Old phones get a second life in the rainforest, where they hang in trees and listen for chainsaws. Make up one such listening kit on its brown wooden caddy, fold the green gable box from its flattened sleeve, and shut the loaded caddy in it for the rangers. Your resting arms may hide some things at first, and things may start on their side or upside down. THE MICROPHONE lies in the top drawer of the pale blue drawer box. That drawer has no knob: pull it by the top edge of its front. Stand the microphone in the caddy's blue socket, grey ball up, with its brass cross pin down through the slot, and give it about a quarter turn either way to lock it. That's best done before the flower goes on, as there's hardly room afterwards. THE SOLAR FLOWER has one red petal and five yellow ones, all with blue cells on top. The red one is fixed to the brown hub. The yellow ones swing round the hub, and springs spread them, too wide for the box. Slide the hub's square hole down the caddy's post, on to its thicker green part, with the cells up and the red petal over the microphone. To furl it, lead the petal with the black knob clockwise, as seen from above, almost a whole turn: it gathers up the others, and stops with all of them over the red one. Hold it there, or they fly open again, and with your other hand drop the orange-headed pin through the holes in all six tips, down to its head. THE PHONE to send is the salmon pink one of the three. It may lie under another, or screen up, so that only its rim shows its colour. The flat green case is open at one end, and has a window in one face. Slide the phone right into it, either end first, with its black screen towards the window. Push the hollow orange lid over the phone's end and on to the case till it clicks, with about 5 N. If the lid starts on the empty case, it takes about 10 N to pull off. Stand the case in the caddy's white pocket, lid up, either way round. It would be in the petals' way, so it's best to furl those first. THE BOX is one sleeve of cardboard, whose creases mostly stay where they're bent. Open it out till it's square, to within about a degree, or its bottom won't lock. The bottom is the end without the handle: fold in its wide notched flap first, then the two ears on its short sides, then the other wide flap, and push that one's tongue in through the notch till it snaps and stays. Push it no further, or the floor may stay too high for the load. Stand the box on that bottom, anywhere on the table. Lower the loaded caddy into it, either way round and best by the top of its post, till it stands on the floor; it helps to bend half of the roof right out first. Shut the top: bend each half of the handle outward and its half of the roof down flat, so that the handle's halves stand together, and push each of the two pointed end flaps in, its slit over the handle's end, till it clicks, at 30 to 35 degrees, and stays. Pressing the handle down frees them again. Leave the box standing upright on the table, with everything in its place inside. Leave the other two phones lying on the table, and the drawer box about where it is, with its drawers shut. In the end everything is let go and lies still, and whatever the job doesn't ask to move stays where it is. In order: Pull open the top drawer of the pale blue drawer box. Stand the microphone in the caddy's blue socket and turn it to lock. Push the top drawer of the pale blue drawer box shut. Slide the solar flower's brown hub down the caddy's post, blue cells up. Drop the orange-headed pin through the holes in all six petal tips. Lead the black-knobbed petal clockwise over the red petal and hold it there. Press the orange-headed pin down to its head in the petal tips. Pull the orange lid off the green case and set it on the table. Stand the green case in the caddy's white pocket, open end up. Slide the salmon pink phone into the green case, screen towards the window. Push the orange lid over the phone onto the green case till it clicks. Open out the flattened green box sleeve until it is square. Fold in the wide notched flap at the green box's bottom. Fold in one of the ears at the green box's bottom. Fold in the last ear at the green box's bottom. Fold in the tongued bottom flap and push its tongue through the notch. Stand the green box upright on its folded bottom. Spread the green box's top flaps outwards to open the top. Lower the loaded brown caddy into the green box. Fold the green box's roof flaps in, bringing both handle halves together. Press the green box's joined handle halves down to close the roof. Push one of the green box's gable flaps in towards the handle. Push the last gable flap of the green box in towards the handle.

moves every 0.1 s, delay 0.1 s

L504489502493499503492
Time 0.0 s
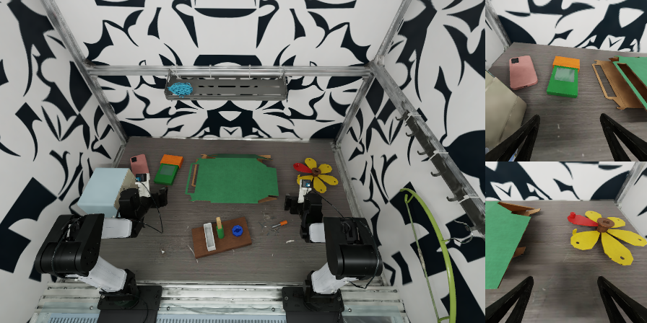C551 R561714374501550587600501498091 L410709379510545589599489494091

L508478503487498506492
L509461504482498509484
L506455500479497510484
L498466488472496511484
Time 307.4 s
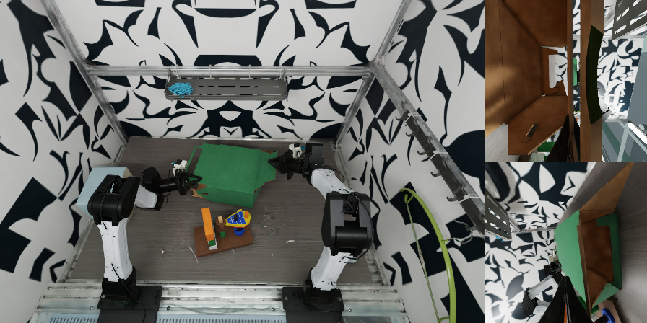C551 R527681395422539548533592479000 L459696383598500522500400501002

R514487531500502505500
R516495532497502506500
R515500534496501506500
R517497543497501507500
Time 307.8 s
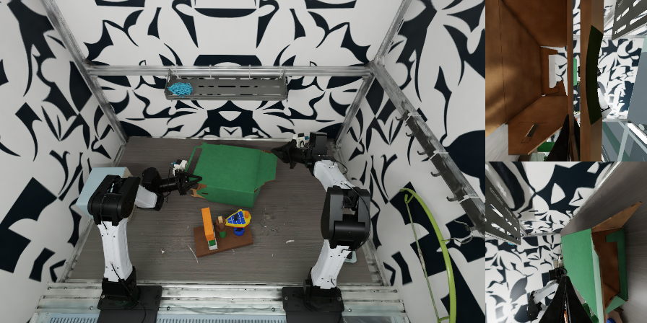C551 R530675405422535552530594483000 L459696383598500522500400501002

R514499532497501506500
R513503531497500506500
R512507534496499506500
R514509544497499506500
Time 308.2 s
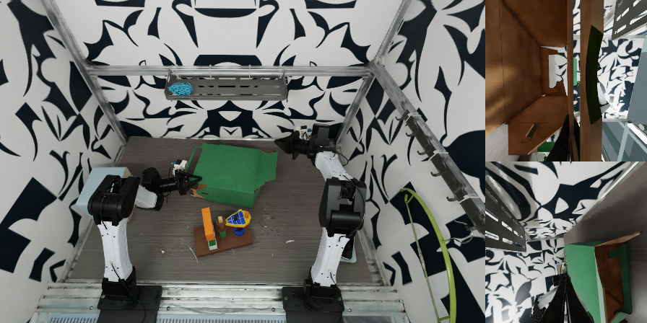C551 R534673415422532553527595483000 L459696383598500522500400501002

R513512532496500505500
R512520529496499505500
R510523530497498505500
R510526539499497505500
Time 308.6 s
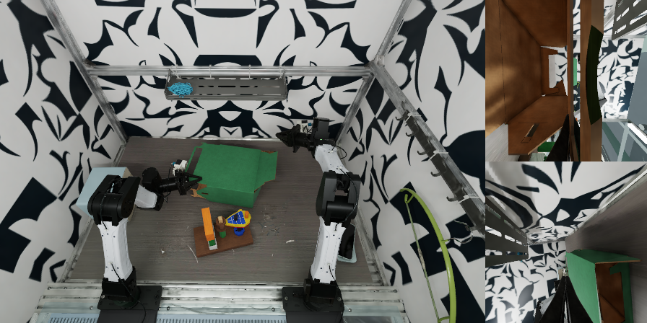C551 R536674426421530553525595484000 L459696383598500522500400501002

R510526528497498504500
R508532523497498504500
R506535521498497505500
R505539527500495505500
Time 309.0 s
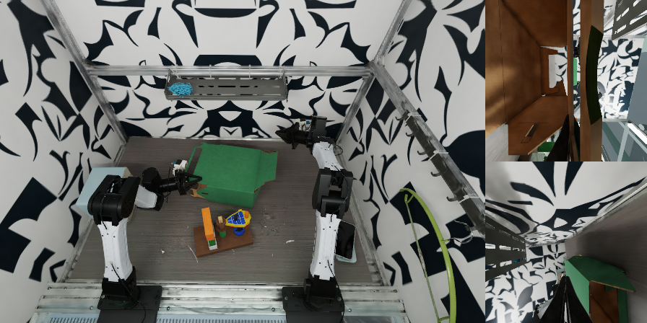C551 R538681435420528552524596485000 L459696383598500522500400501002

R505534521499496504500
R502540514499495504500
R499542508499493504500
R496545510502492505500
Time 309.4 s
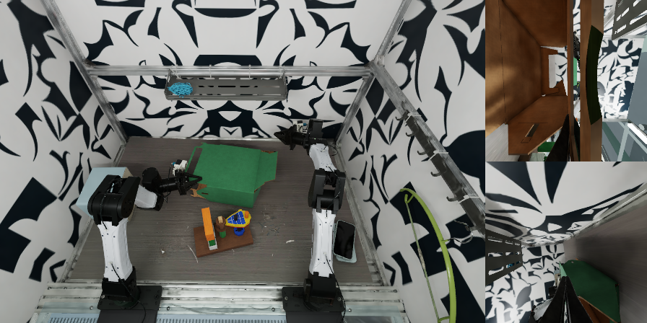C551 R538690441417526550522597486000 L459696383598500522500400501002

R498539508501493504500
R493542500500491504500
R488539495501489505500
R483541491502486506500
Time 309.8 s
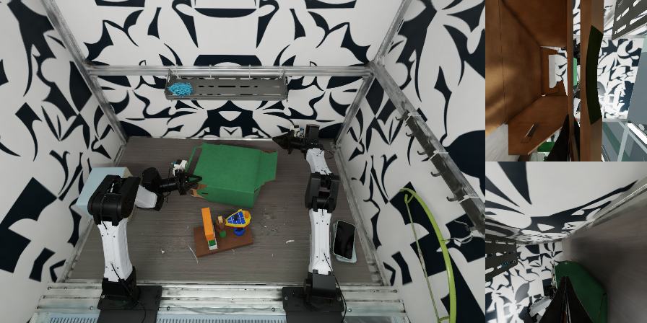C551 R537701444414523546520597488000 L459696383598500522500400501002

R485536491501489505500
R489528492500492504500
R494516493500495503500
R500509491501496502500
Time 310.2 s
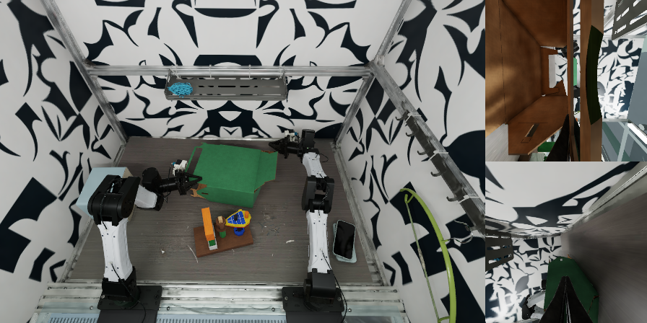C551 R533708443410520539518598490000 L459696383598500522500400501002

R502510486501497502500
R504504482501497502500
R507487483505497501500
R508472487510498501500
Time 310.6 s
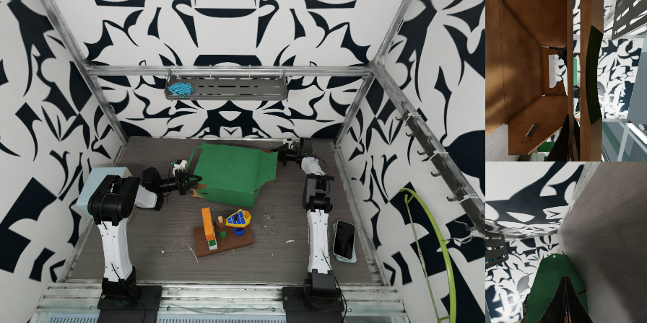C551 R532718437410523536517597482000 L459696383598500522500400501002

R508471487511498501500
R507477486509498501500
R508484486508498501500
R506487490507498502500
